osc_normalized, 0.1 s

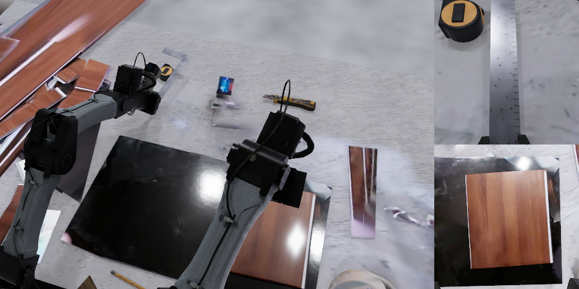R 274 -272 314, 46 0 -89, 0 -100 0, 92. L 655 154 56, 74 -14 -66, -18 -98 0, 22. Camera -194 -309 1035, 59 18 -79, 29 -96 0

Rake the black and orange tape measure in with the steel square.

[0.000, 0.000, 0.000, 0.000, 0.000, 0.000, -1.00, 0.000, 0.000, 0.000, 0.000, 0.000, 0.000, 1.00]
